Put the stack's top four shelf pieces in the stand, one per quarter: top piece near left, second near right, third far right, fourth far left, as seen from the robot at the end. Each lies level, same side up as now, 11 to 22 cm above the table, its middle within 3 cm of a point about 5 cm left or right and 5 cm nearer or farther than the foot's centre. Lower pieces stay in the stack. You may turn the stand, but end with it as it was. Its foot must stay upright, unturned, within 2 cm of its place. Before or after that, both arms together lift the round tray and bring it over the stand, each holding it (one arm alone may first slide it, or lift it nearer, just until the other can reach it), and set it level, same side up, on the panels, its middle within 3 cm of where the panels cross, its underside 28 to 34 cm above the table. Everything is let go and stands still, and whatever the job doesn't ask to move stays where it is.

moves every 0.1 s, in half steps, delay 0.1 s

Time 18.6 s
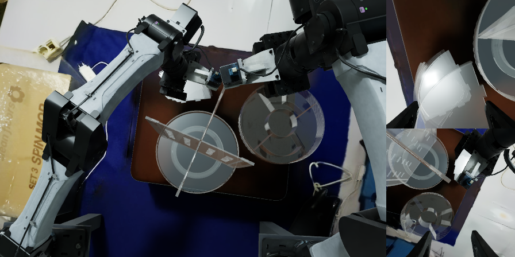C581 R532633296471595507478487597051 L496689311527596488466498406083

R509470485494532522500 L420410516497506488490
R509470483494532524500 L421412508497508486490
R505474484496526520500 L442420501499508488490
R503474484496526520500 L440414499499508488490
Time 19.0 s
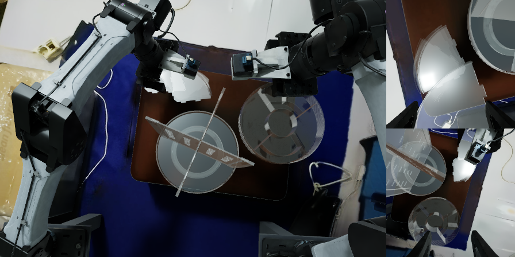C581 R535631295464593507494490599051 L484683314529594485467495406083

R501470484494526520500 L438408501499508486490
R504470480492530521500 L426404498497508486490
R503474484495524518500 L440410501501506486490
R500474478493524517500 L443400491503506484490
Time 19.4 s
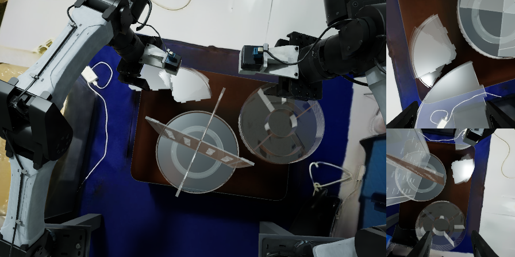C581 R536630294459591508506494600051 L474679314532593479465491407083

R494472475490526519500 L450392478505508484490
R494472471488530521500 L445386463503508482490
R494470469486530521500 L452386448505508482490
R492468469486530523500 L455394436505506484490
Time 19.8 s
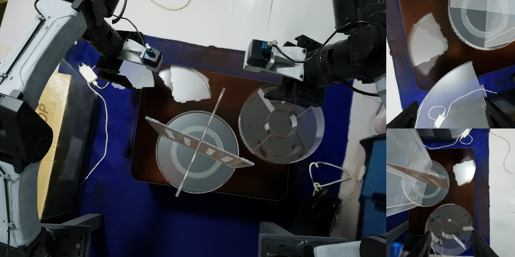C581 R536628291454588508518500598051 L466670312536591478464492407083

R488470469484530523500 L464398429507508485490
R490476471486524519500 L482414450511508485490
R486476471486522519500 L488418451513506485490
R485474467484522519500 L488422445513504485490
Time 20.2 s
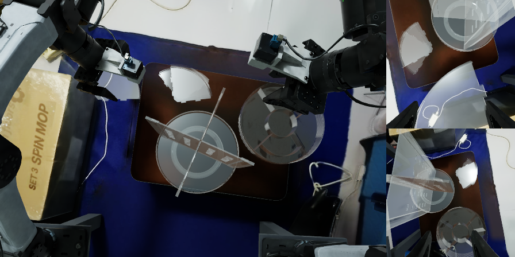C581 R535626289448585508529509595051 L460660302539589476461492408083

R485474463482526521500 L485420431513504485490
R487474467487522517500 L490422449515502485490
R487474465485522517500 L492420449515502485490
R485474467484522519500 L492424443513502485490
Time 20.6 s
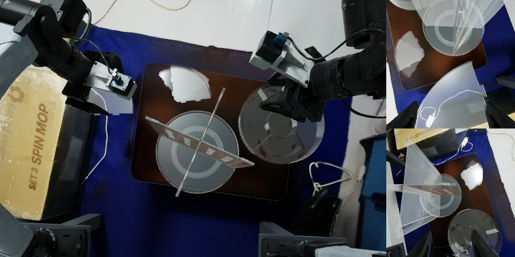C581 R534624285444582506537518591051 L459653292542588478460496408083

R483476463480524520500 L490424427511504485490
R485478467484520519500 L491430441511504487490
R485474467484522519500 L493428439513504487490
R483474467484522519500 L492432429509504487490
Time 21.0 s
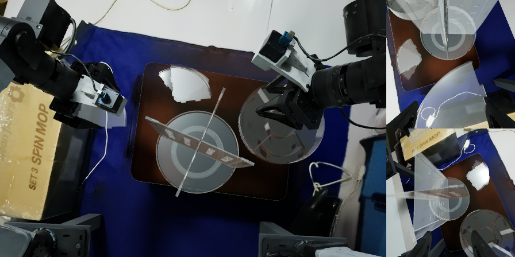C581 R532623281439579505544529585051 L457645283545587481460501408083

R483474465482524521500 L489430415507504487490
R484476471486520519500 L492434429507504489490
R482476470486520519500 L502434426507504489490
R480476470484522519500 L511440419505504488490
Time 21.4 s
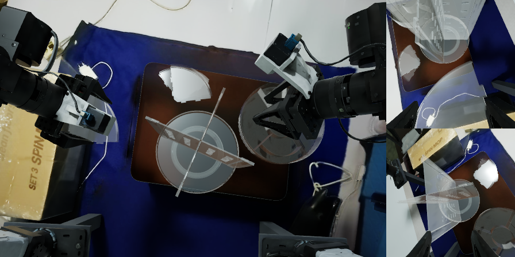C581 R530621277435576504550539577051 L456638275548586484460506409083

R479476466482524521500 L516440405503504488490
R482476472486520519500 L512444423503502490490
R480478472486518519500 L526450430503500490490
R476480470484518521500 L540458431501500492490
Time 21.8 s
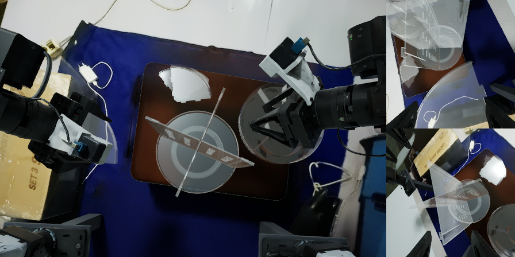C581 R529620273431572504555549567051 L458631264550585485457510410083

R473482464480520522500 L554460424500500494490
R476480470486514519500 L542462445505496492490
R474480470486514519500 L547466460507494493490
R472484470484514521500 L555474466506492494490
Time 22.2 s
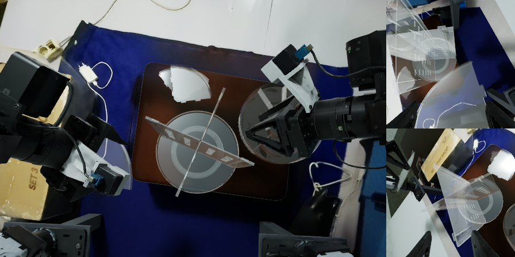C581 R527619270426567504557559557051 L466627253551584482454509412083

R469488461480514522500 L569478463506494496490
R472484470486512519500 L554478474508494497490
R470484470484512521500 L555476484508490497490
R467486465482512523500 L561474487510490495490
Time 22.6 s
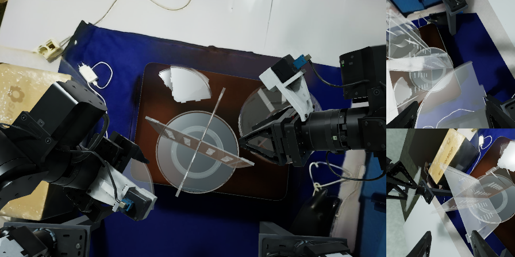C581 R523619265422563502556568547051 L476627246549585480452507413083

R465492459478514524500 L573470486512492495490
R458492452472514528500 L581470490513492493490
R452492448467516532500 L582470501513490493490
R448492446465516535500 L582472509511488491490
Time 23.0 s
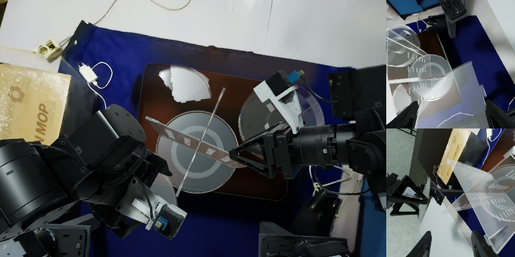C581 R519620259417556499553579533051 L487626240547586480451507413083

R450492450467516535500 L577470512511490491490
R461484467476514530500 L557470515511490489490
R466480475480512526500 L543468515511492489490
R469482482484510525500 L531468515511494489490
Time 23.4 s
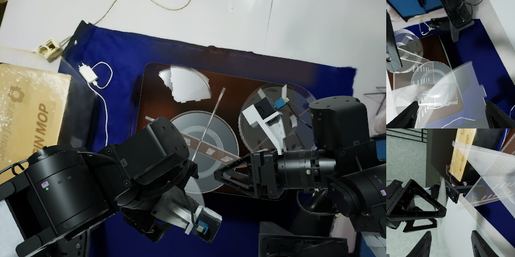C581 R512623250411545497544589513051 L498627239547586482453507412083

R470486478484508523500 L529468514511496489490
R474486480488508521500 L527470512511496489490
R479482486492506519500 L521470512511496491490
R483482491495506518500 L517470511511496489490
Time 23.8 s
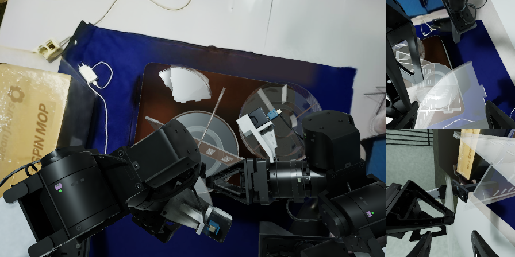C581 R509623246407538497538593501051 L501627239547587482454507411083

R483484491497504516500 L513468513511498489490
R483486487497504514500 L509470513509498489490
R483486485499502514500 L509470513509498489490
R487486489501504514500 L509470513509498489490
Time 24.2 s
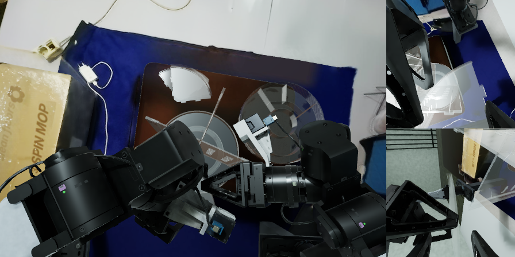C581 R507623244406533497533594494051 L502627239547587483455507411083

R492486495503502510500 L509470513509498489490
R494486500505502508500 L509470513509500489490
R496486500507500507500 L509470511509500489490
R496488500509500507500 L509472511509500489490
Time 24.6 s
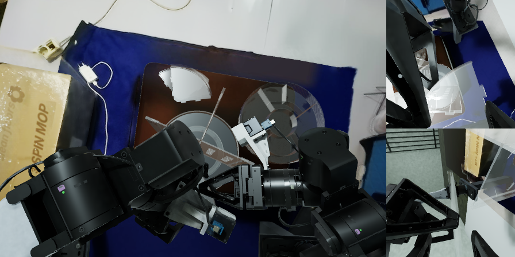C581 R506623244405531497531595491051 L502626240548586483455508411083

R498490498510500505500 L507476511509500491490
R498490498510500505500 L505476510509500491490
R498490498510500505500 L505478508509500493490
R498490498510500505500 L505478508509500493490
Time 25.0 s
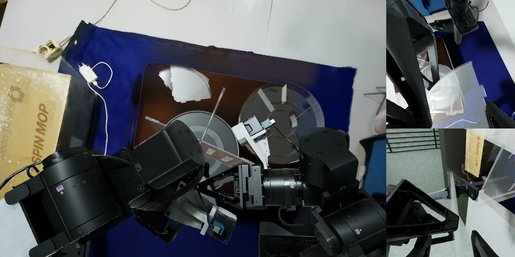C581 R506623244405530497530595490051 L502626240548586484455508411083

R498490498510500505500 L505478508509500493490
R498490498510500505500 L505478508507500493490
R498490498510500505500 L503480508507500493490
R498492498508500505500 L504482506507500493490
R498498500506500502500 L502484506506500494490
L502486506506500494490
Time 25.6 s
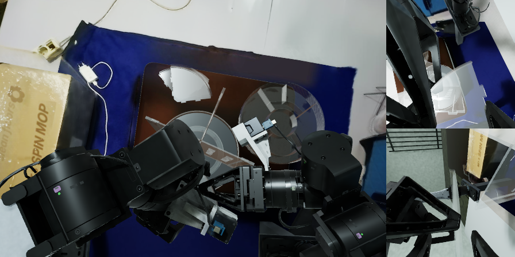C581 R505621244404529498529596493051 L503625240549586485455510411083

L502486506504500494490
L502484504504500494490
L502484504504500494490
L502484504504500494490
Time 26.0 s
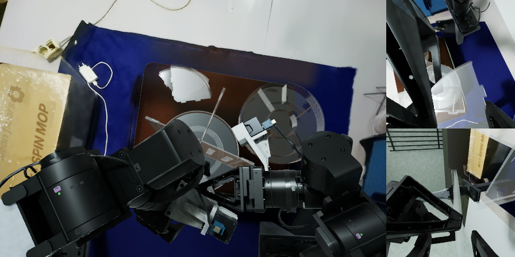C581 R505621244404528498528596494051 L503625240549586485455510411083

L502484504504500494490
L502486504504500494490
L502486504504500494490
L502486504504500494490
L500488504504500494490
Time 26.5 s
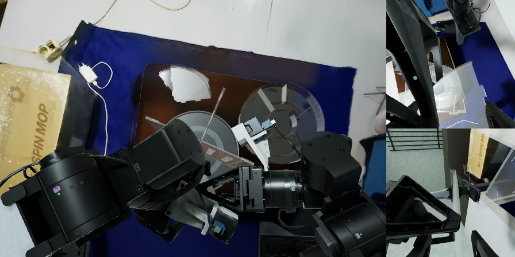C581 R505621244404528498528596494051 L503625240549586485456510411083

L500488504504500494490
L500488504
L498488502
L496488502
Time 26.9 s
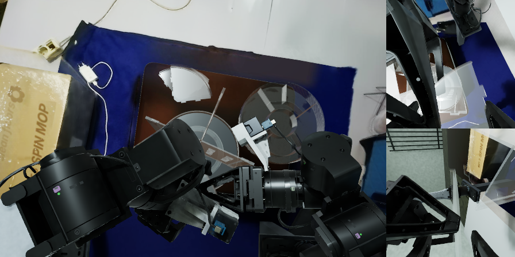C581 R505622244404528498528596494051 L503624241550585486456511411083

L496490502
R500500500500500500460 L496490502
R500500498500500500460 L496490502
R500500498500500500470 L496490502
R500494500502498502489 L496492502
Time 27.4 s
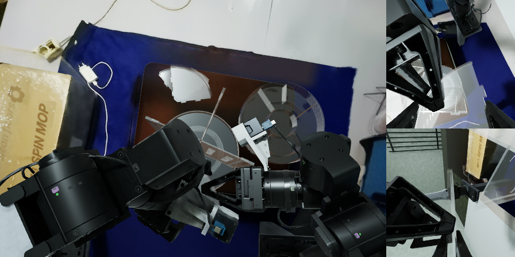C581 R505623244404529499529595493008 L503624241550585486456512411083

R500490500 L496494502
R500492500 L498494500502500498504
R500492500 L498496498
R500492498 L498496498500500498514
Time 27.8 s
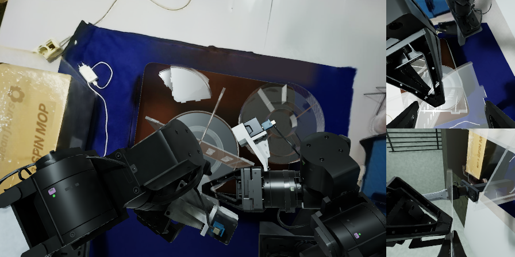C581 R505623244404529499529595494003 L503624241551585486456512411082

R500492498 L498496500500500498512
R500492498 L498496500500500500509
R500492498
R500492498
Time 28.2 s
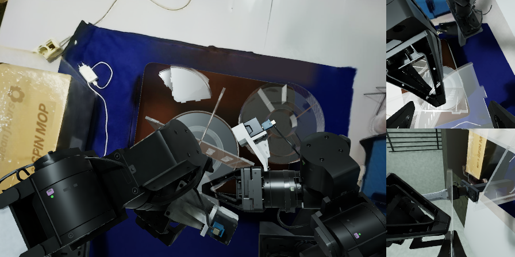C581 R505622244404529499529596494003 L503623241551585487456513411093

R500492498
R500492498 L488484501
R500492498 L478470502
R500494498 L467464509
R500494500 L454468518500500504500
R509494511500504502498 L441490533497498508500
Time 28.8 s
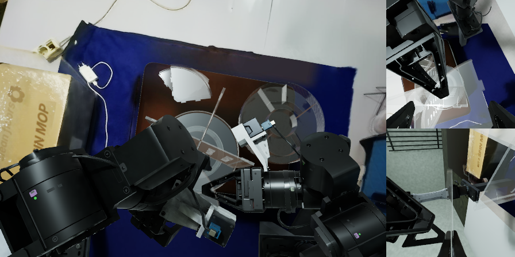C581 R505622243404529498529596494003 L502619242552585488456514411093

R518492522502508502498 L433506541495498510500
R520494524502508502498 L441516533493500507500
R530494532502512504498 L441520535493502507500
R539496541502516506498 L439526533491504509500
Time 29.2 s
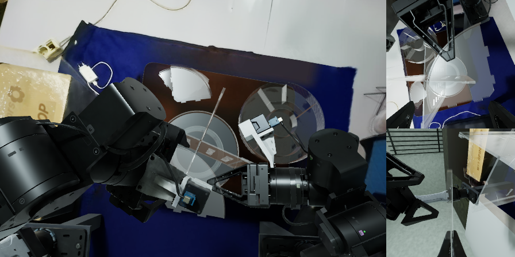C581 R508622246404528502527596493003 L493618251550586491460514409093

R548498554502520506498 L433532541491502511500
R535500539502512504498 L448530524489504509500
R535506541502512506498 L452536524489504511500
R543508546504514506498 L451542530487504511500
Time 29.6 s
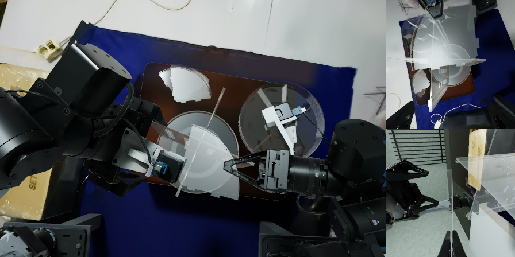C581 R515622254404525513524597491003 L484619260548588494462514409093

R556510559503522508498 L442550546485500513500
R541512545504516506498 L455546533485502513500
R535512537504512506498 L465546533485502511500
R535514539504512506498 L473544542489502509500
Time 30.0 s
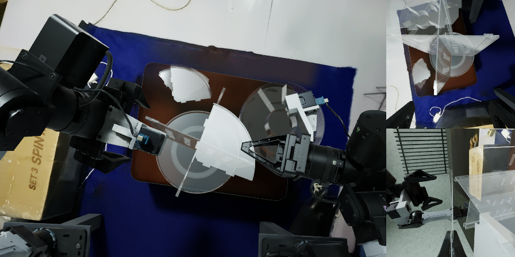C581 R523623262405522524520597490003 L477624268544589494464511407093

R545518546502516506498 L469546558489500509500
R533516535502512504498 L474536548491500507500
R522512524502508504498 L482540549493500507500
R515510515500504504498 L490544551493500509500
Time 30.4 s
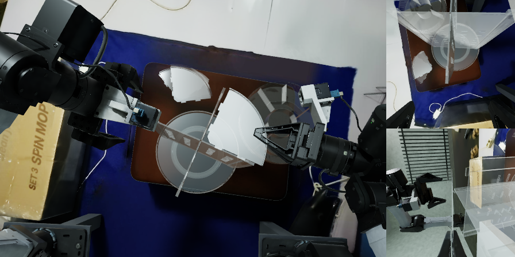C581 R528624268407520531518598490003 L473629277542591493465509407093

R517512517498506504498 L491550567495496510500
R513514513496506504498 L490546553493496509500
R507510507496504504498 L494550554495496510500
R504510502 L499548560497496510500
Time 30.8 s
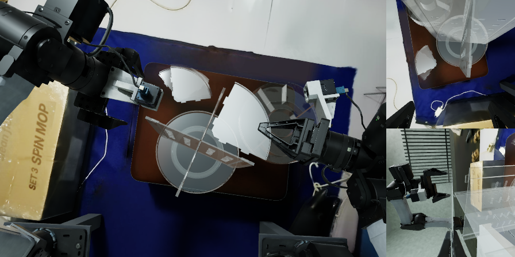C581 R530624271408519534517598491003 L472634286539592493467507406093

R502510500 L504554575497496510500
R502510500 L499550558495496510500
R502512498 L497554558495496510500
R502510498 L497552558495494510500
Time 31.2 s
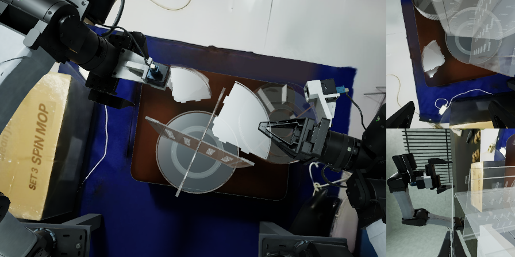C581 R530624271408518534516598492003 L474639297537593495468508405093

R502512498 L500558572497494510500
R502510498 L494554552493494509500
R502510500 L494562548491494509500
R502510498 L498562550491494509500
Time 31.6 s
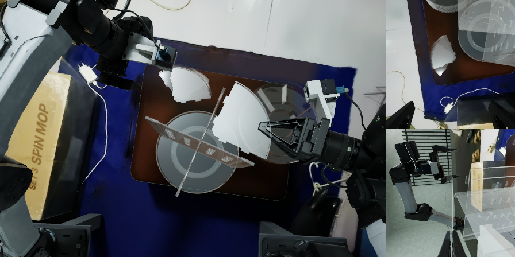C581 R530624271408518534516598491003 L476645307535594499470510405093

R502510498 L503568562493492511500
R502510498 L497564540489494511500
R502512498 L500578522487492513500
R502510498 L505584512485492513500
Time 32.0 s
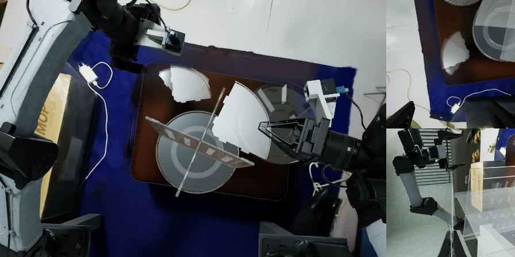C581 R530624271408518534516598491003 L479651318534594502471512405093

R502508500 L517588519487492511500
R502506500 L527598510487494509500
R502506500 L535606489485494511500
R502506500 L544606475485496509500
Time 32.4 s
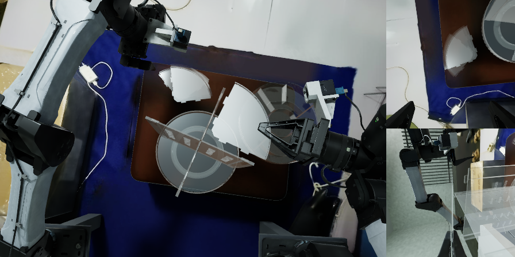C581 R530625271408518534516598491003 L481660322531595502474510404093

R502506500 L536586481487498507500
R502506500 L535590483490496505500
R502506500 L533600483487496507500
R502504500 L538608479487496507500
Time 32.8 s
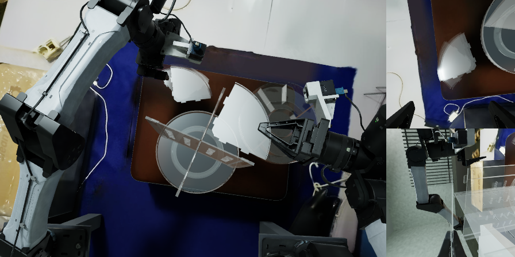C581 R531625271408518534516598490003 L488669320530595500473508404093

L532594480489496507500
L530588476489496507500
L524580478489496507500
L520580481489496507500
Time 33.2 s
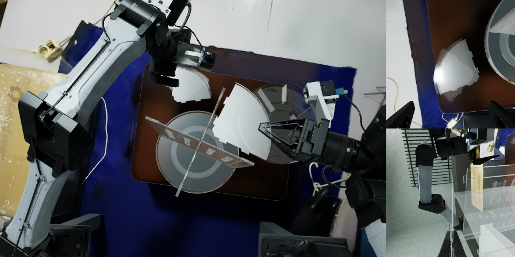C581 R531625271408518534515598490003 L494678318529596499473507404093

L514582479487496507500
L510574481487496507500
L508562481489496507500
L503552482489498507500
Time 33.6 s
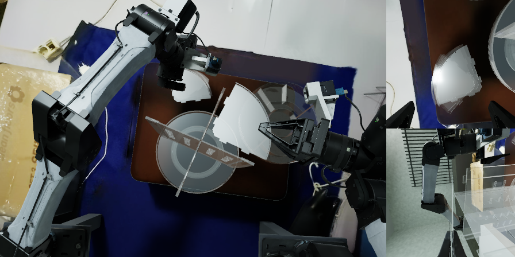C581 R531625271408518534515598489003 L497684317529596498474506404093

L503550482491498507500
L503550482491498507500
L503550482491498507500
L504556480489498507500
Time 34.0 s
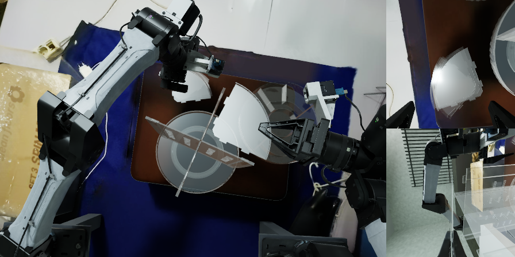C581 R531625271408518534515598489003 L499685317529596498474506404093

L502556480489498507500
L499548484491498507500
L499538486492498505500
L497536486492498505500
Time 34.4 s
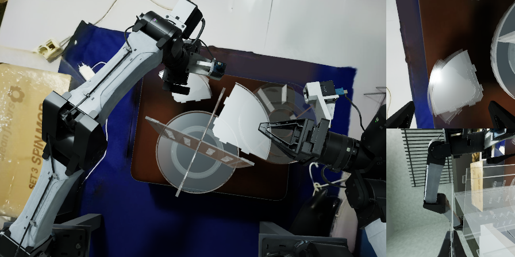C581 R531625271408518534515598489003 L500688316528596497474505403093

L497536486492498505500
L495536486492498505500
L495536486492498505500
L495536484492498505500
L495538484491498507500
L493538481489498507500
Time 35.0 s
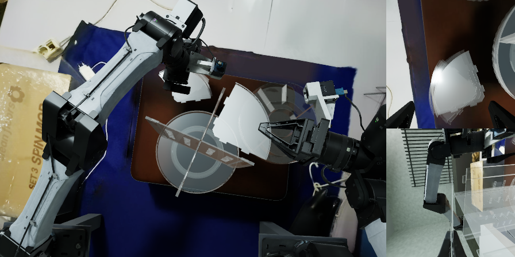C581 R531625271408518534515598489003 L500688317529596498475506403093

L493538481489500507500
L493538481489500507500
L493536483489500507500
L492538479489500507500
L492538479489500507500
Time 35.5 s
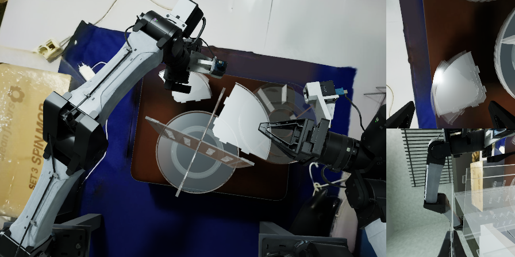C581 R531625271408518534515598489003 L501688318529596499475507403093

L490538477489500507500
L490538477489500507500
L490538477489500507500
L492534479489500507500
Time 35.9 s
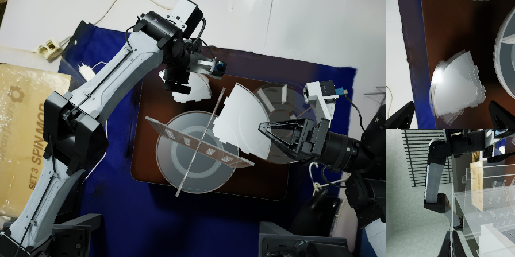C581 R531625271408518534515598489003 L500688317529596498475506403093

L493532481489500507500
L493530481489500507500
L493532481492500505500
L490538477489500507500
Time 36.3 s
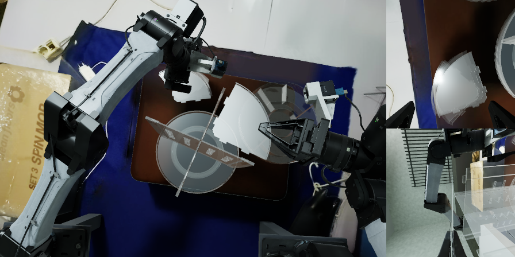C581 R531625271408518534515598489003 L501688318529596499475507403093

L490538475489500507500
L492528479491500507500
L492528479491500507500
L493526481492500505500
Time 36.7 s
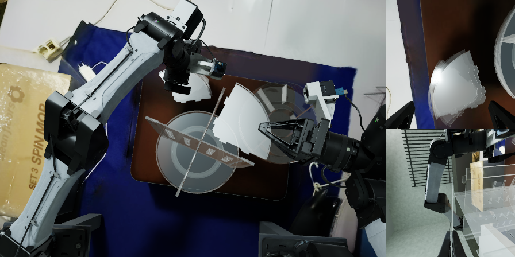C581 R531625271408518534515598489003 L500689317529596498475505403093

L493526481492500505500
R502516502500498500498 L496538480492500505500
R502532502500494500498 L500550478492500505500
R504558502502492500498 L504566476492498505500
R504570502506488502498 L510576477492498505500
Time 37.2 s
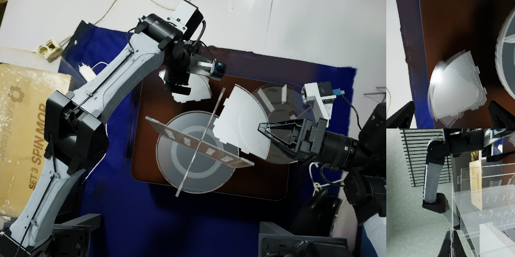C581 R531629271407519533515598487003 L501691317529596498475505403093

R498572500510490503498 L508576477492498505500
R494560500514492501498 L504576478492498505500
R492540499518494499498 L498574476489498507500
R492524503520494500498 L494572477489498507500
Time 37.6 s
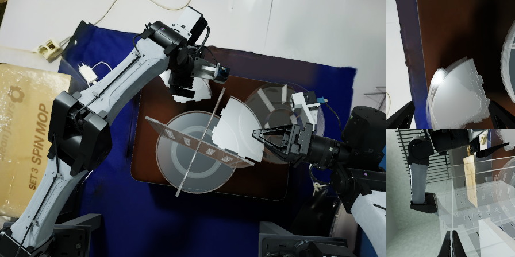C581 R531643270406519529514597483003 L503695317530595499475507404093

R490518505518496501498 L494570477489498509500
R488516501514496501498 L494566475487498509500
R484510499510496501498 L492560475487498509500
R484504501510496501498 L492548477489498507500
